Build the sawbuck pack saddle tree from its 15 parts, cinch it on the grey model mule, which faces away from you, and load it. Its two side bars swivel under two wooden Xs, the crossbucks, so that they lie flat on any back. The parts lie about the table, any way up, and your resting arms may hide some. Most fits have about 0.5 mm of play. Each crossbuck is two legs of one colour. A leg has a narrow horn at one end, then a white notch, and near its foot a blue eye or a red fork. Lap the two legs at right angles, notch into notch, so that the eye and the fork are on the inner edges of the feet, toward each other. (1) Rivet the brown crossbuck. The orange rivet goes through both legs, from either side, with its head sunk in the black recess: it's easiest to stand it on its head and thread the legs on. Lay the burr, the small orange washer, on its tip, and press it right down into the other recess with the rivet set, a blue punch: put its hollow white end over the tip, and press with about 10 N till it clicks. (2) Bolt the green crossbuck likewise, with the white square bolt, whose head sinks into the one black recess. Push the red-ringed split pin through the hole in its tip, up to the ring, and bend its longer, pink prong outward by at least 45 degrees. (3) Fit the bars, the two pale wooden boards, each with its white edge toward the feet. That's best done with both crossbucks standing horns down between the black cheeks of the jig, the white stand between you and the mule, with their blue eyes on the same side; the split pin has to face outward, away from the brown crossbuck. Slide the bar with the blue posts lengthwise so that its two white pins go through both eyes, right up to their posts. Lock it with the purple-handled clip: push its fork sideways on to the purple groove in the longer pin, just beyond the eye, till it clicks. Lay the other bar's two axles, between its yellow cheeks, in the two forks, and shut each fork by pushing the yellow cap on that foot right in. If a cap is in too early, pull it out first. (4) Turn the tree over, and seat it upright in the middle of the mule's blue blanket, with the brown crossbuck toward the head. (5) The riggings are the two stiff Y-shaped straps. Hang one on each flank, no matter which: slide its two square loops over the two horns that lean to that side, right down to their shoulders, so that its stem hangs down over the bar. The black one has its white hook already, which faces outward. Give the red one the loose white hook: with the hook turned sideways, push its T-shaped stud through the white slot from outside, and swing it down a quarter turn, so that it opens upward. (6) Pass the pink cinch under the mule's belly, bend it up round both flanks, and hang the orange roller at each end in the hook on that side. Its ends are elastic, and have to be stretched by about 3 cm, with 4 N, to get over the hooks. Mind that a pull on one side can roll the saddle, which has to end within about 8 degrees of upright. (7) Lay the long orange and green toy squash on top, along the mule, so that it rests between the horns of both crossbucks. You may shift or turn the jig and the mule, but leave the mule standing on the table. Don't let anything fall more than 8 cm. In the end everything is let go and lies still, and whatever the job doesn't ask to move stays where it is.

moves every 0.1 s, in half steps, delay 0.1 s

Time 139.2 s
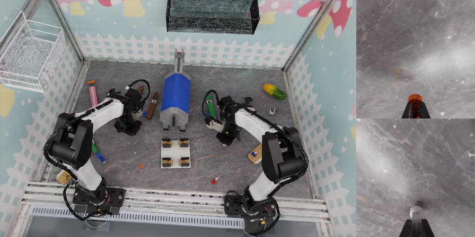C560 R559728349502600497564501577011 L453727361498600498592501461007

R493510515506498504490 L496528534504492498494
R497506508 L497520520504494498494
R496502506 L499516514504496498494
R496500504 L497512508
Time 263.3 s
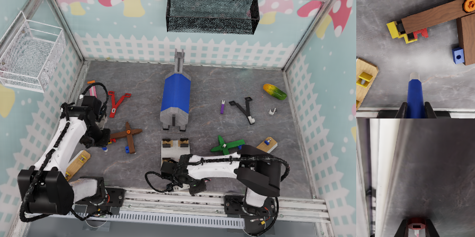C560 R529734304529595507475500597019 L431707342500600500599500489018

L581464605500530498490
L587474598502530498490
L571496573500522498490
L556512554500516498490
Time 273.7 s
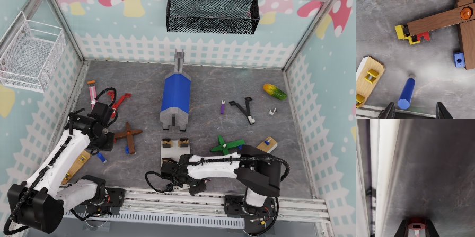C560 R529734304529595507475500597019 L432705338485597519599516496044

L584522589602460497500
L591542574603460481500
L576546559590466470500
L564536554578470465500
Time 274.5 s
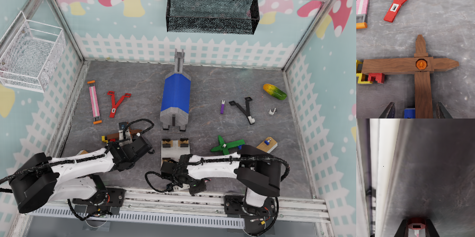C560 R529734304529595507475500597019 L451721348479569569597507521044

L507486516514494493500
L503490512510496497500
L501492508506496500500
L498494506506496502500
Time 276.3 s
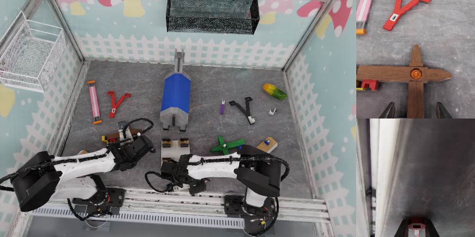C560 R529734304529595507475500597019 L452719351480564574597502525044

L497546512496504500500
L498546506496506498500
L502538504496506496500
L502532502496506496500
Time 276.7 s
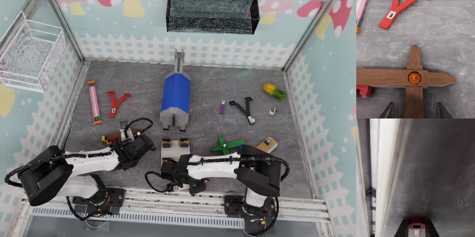C560 R529734304529595507475500597019 L452724354479564574597503525044

L502530500496506496500
L500532498496504498500
L498534496496504498500
L498532494496502498500
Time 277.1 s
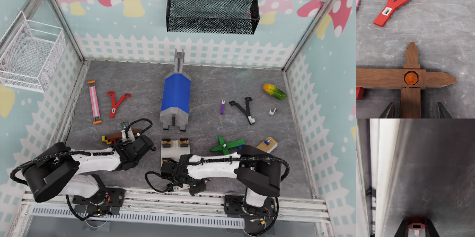C560 R529734304529595507475500597019 L452727355480563575597502524044

L496524494
L496518494
L496514494496502498500
L493516492494502500500
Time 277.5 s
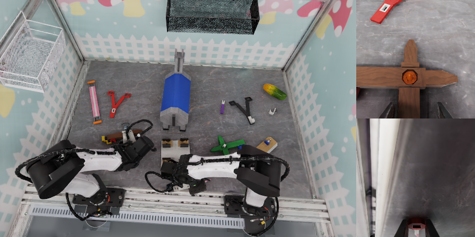C560 R529734304529595507475500597019 L453729355481563575597501524044

L493516490494502500500
L493516490494502500500
L493514492494502500500
L496510496
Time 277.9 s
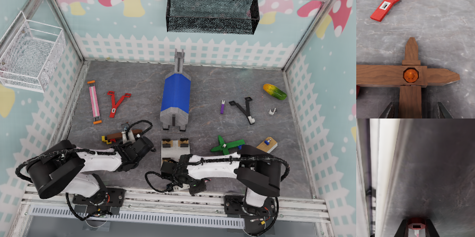C560 R529734304529595507475500597019 L452730354481564575597501524044

L498504498
hold
hold
L500500500500500500460
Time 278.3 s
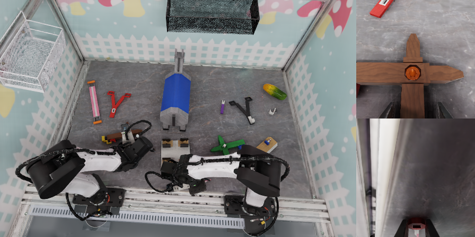C560 R529734304529595507475500597019 L452731354481565574597501524044

L500500500500500500460
L500500500500500500477
L500500500500500500478
L500500500500500500478
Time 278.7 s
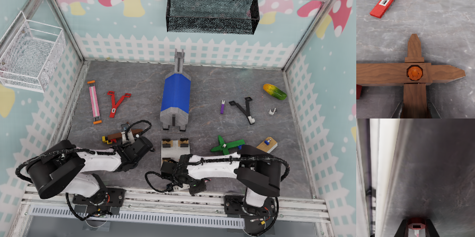C560 R529734304529595507475500597019 L452731354481565574597502524024

hold
L500486500
L500472500
L502436498498504502490
L506400502500506504490
L520364501501520514490
L523350490496534528490
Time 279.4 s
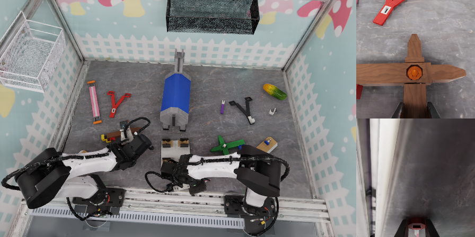C560 R529734304529595507475500597019 L453722354484566574598500521024

L518346469491554547490
L513344453488568561490
L502356444491580569490
L496370442491586575490
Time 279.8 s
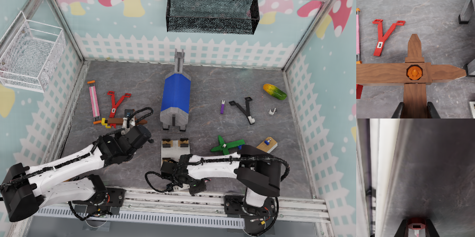C560 R529734304529595507475500597019 L459697351494564576599514495024

L505406454497592580490
L520430467502598584490
L537450481510604584490
L551450491515608579490
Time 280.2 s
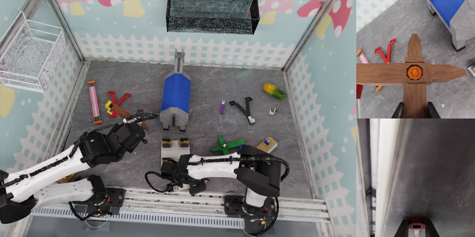C560 R529734304529595507475500597019 L462683345505567574575546453024

L562442496525610572490
L572432499533612568490
L582430504540610561490
L591430506546610557490
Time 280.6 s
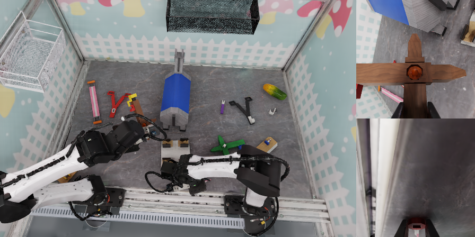C560 R529734304529595507475500597019 L468681343517569571518568429024

L605460517552608555490
L620486524556606550490
L628528529559602546490
L600518523548574529490
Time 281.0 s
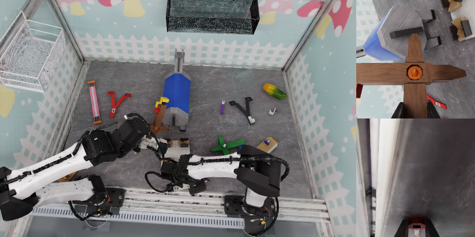C560 R529734304529595507475500597019 L479684344531566568458574447024

L571484517536546506490
L551442515527524488490
R494500502 L533454510517512487490
R494500502 L526460506511508485490
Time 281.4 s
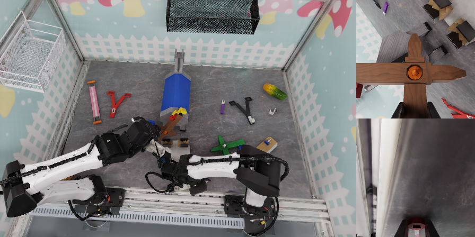C560 R530734304530595507475501597019 L487689345539563567438572469024

R494500502 L524462506509504483490
R494500502 L520466507507502483490
R494500502 L514470505505500488490
R494500502 L510476503503500490490
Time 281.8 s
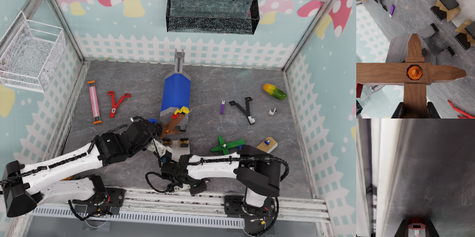C560 R530734304530595507475501597019 L489687346543560567439575472024

R494500502 L506482502504500494490
R494500500 L504484500502500494490
R496500500 L502488500
L500490500
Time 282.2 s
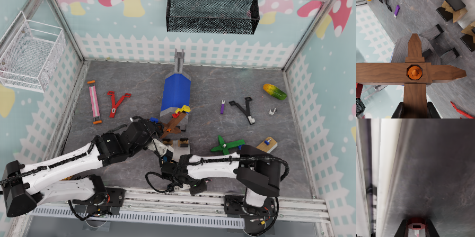C560 R530734304530595507475501597019 L490686346545558568441576474024

L500490500
L500492500
L500496500
hold
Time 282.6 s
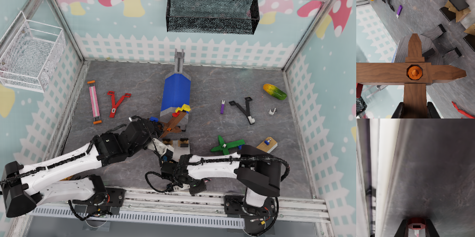C560 R529734304529595507475500597019 L490685346546557568442577474024

hold
hold
R504494500500502502490
R508488499498504506490
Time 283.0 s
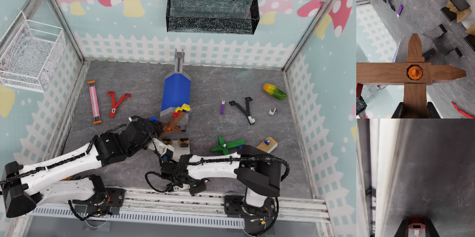C560 R529734305529595507475500597019 L490684346546557568443578474024

R520472503497514512490
R538460501495524516490
R559446508493542520490
R567434518494560524490 L494518496499502510490
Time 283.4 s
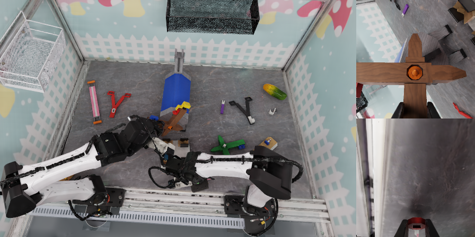C560 R530730306520598506482497598019 L491682347547554569446580474024

R574432533493582520490 L494526496499502512490
R585442536489594511490 L496520498499502508490
R588460550484606499490 L500518500500502506490
R581466565482612495490 L502520500500502506490
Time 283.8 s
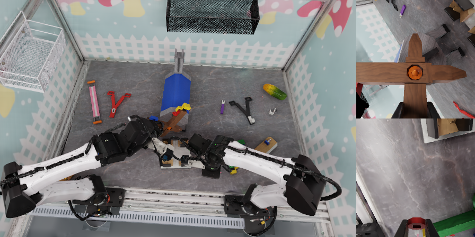C560 R540719316505600503526496597019 L490683346546556569443578474024

R575468577482616493490 L516536505509514513490
R579476579481618491490 L531550510517526519490
R573482575475620492490 L541568513526532522490
R565484572474620496490 L547570515529536520490
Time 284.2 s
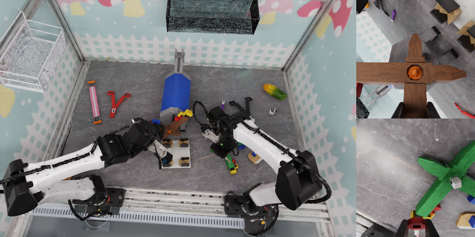C560 R553714332505600496577499563019 L491691346545559566434572481024

R547490577472622500490 L541544513525526508490
R535496580470622502490 L533518514520518497490
R531508576466622504490 L525488514515508489490
R533516572464620506490 L519478513511504487490
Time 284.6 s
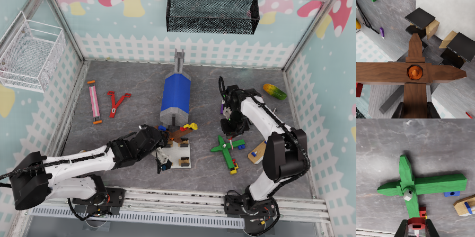C560 R562713351499599487600502506019 L494703346548560564424565495024

R529530548468600506490 L515482509507502489490
R522536529470580504490 L511488507505500492490
R506534502476550504490 L509490507503500492490
R496530494482530503490 L506494506502498494490
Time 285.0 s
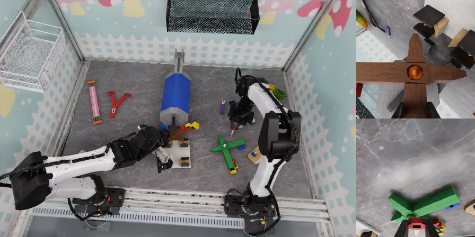C560 R569718362488597480591503458019 L496701347550557565426567499024

R491518489486516503490 L504496506
R493514488488510503490 L502498504
R495512484488506503490
R495512484488504503490
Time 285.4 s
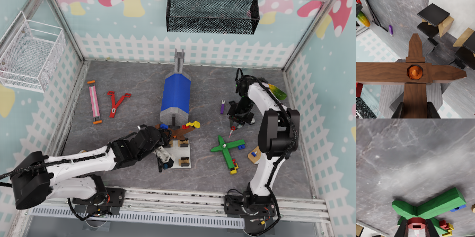C560 R568719363486597480587502451019 L497701347551555566427568499024

R495512484488504503490
R495512482488504503490
R495510484488504501490
R497506484490502501490
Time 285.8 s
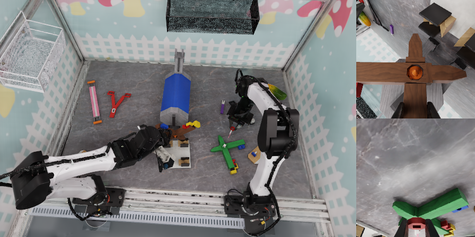C560 R568720363485597479587502450019 L497701348551555566427569499024

R499502486492500501490
R501500490
R500500494
R500500496
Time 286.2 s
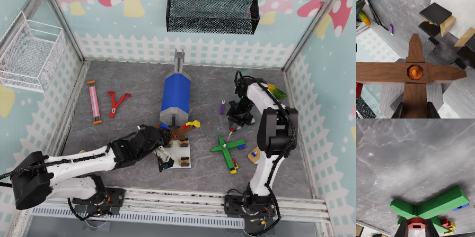C560 R568721361485596476586501449019 L497701348551555566428569499024

hold
hold
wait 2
L502510496500502500490
L504518494500504498490
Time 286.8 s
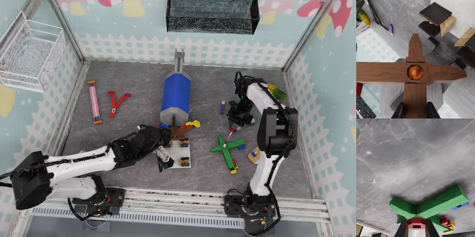C560 R568721361485596475586501449019 L496701348551555566428569499024

L506522494
L508512495502504496490
L510502499504504494490
L512500501506504494490
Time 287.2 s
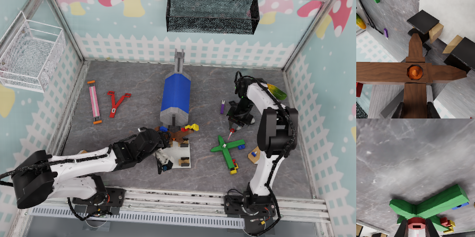C560 R568721361485596475586501449019 L496706347551557565427568498024

L510504501504504494490
L510508501504502496490
L508500501504502496490
L508494501504502496490
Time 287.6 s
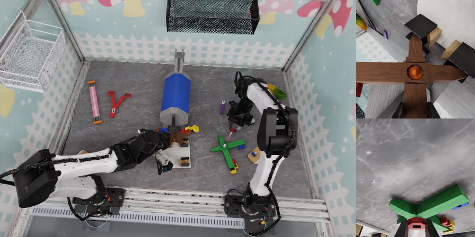C560 R568721361485596475586501449019 L496708347552556565427569499024

L508490501504502496490
L508490501
L506492500
L506492500
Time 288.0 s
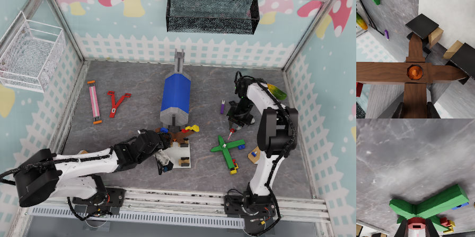C560 R568721361485596475586501450019 L496708347552555565428569499024

L504494500
L504496500
L504498498
L502498498
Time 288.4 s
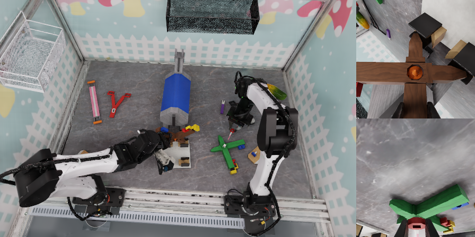C560 R568721361485596475586501450019 L497707347553554565429570500024

hold
hold
hold
L500506500
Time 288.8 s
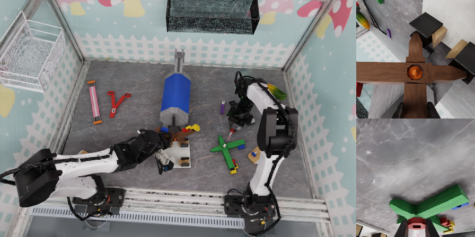C560 R568721361485596475586501450019 L497707347553554566429570500024

L500512500
L500518500
L502520500
L502514502
L502514502
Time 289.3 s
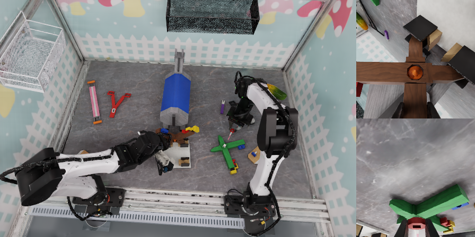C560 R568721361485596475586501450019 L497709347553554566429570500023

L500518500
L502518500
L502520500500500502490
L502520500
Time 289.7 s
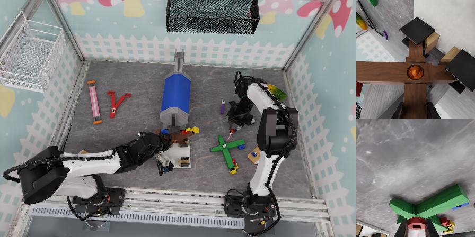C560 R568721361485596475586501450019 L497712347553554566429570500023

L500516500
L500514500
L500518500
L500516500
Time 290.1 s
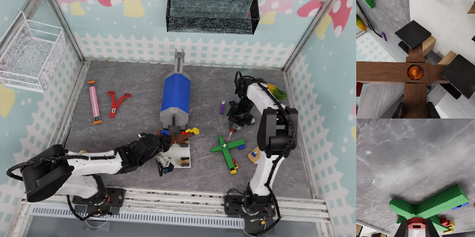C560 R568721361485596475586501450019 L497714347553553566429571501023

L498514498
L498514498
L496514498498500506490
L496514498496500506490
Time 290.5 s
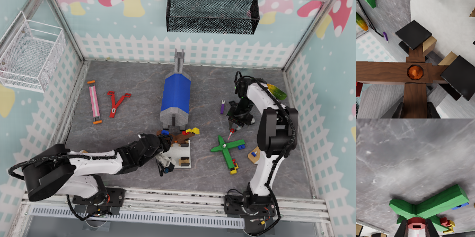C560 R568721361485596475586501450019 L497714347554552566430571501023

L496514498496500506490
L500500500500500500490
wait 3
L500500500500500500516
L500500500500500500516
L496498496500500500514
L493494490
L483486479
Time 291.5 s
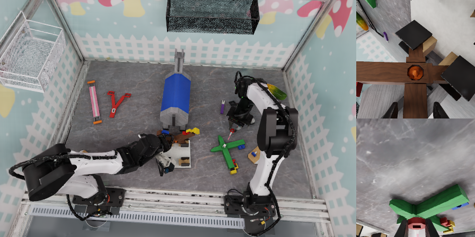C560 R568721361485596475586501450019 L498714347554552566430571502038

L474476470
L466460464
L460454465496496504500
L464440468492494505500
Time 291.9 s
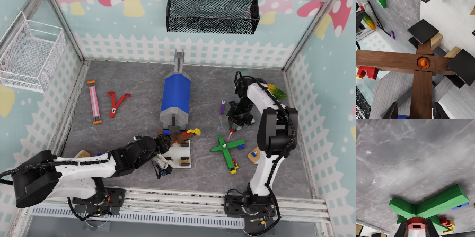C560 R568721361485596475586501450019 L496708343557549566432573505038

L470426472488492503500
L503420478475480490493
L525426480462470476493
L557450482443454460495
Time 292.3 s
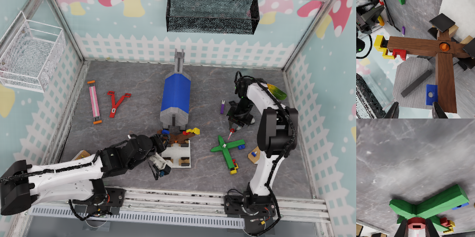C560 R568721361485596475586501450019 L496694339558548565436577500034

L577466485430442447500
L595476484423432435500
L601476481423426427500
L601492487425420423500
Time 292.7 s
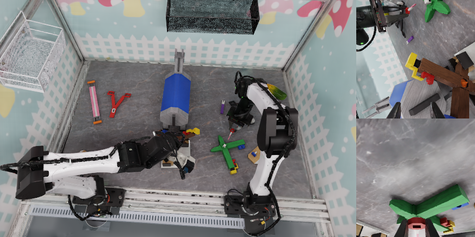C560 R568721361485596475586501450019 L515688335556555562465583457031

L598508493427414421500
L590538504429410421500
L589554510433408420500
L587566510436408416500
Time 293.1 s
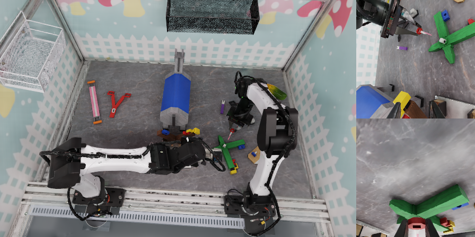C560 R568721361485596475586501450019 L531693333551559563508570429031

L589568510442406412500
L585574506446408409500
L580578505450410409500
L560576504461422420500
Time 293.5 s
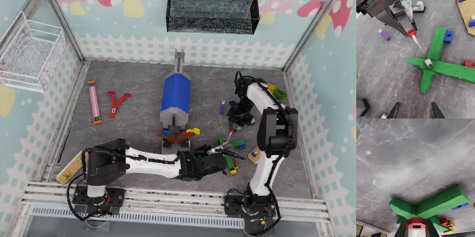C560 R568721361485596475586501450019 L545710333545561566558536427031

L544570505471436434500
L525542508483456455500
L515518509494470470500
L509494511501482480500
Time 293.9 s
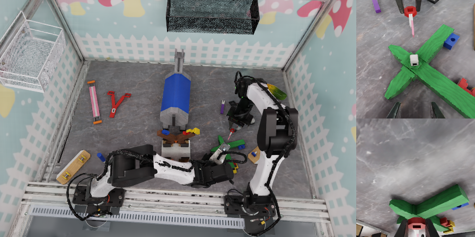C560 R568721361485596475586501450019 L550725333542560568582507443031

L507484510503488488500
L503486508504492494500
L496492506504492500500
L496492506504494502500
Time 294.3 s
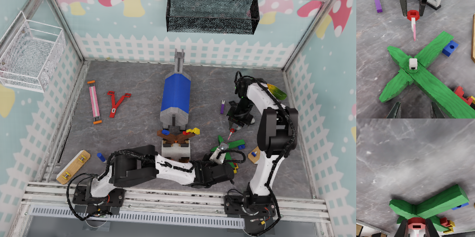C560 R568721361485596475586501450019 L552725333544558569585500447031

L494492506506494502500
L496496504504496504500
L494498502504496504500
L496502500
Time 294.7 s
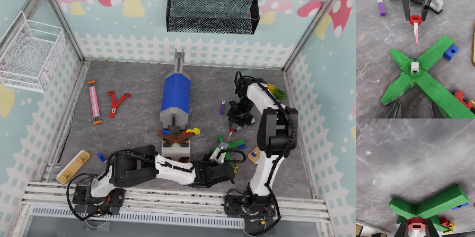C560 R568721361485596475586501450019 L552723334543556571586500449031

L494506500
L496506500
L498504500
hold
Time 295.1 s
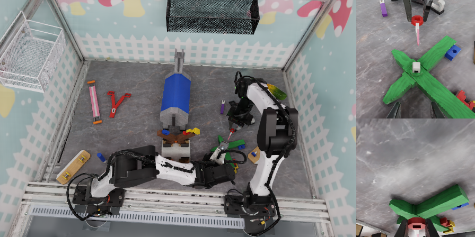C560 R568721361485596475586501450019 L551724334541556572586501450031

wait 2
R498508498 L504508504
R494516494502500498490 L506518506
R493522490 L507524510
R491520493 L507522512
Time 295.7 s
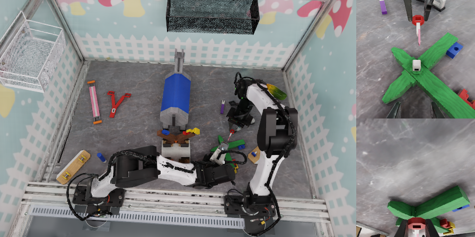C560 R568723360485595474586500450019 L551726334540557572586503450031

R490512499506500500490 L511516511
R490506503508502499490 L513510509498502494500
R490504503508502499490 L511508511498502494500
R490500503508502499490 L511508511
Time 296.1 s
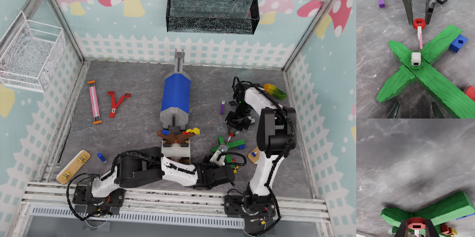C560 R567727358485595473587499450019 L552730334540557572586503450031

R490498501508502499490 L511510511498502494500
R490494503508502499490 L511510509
R492490505506502500490 L511504507
R492484507508502499490 L511498507
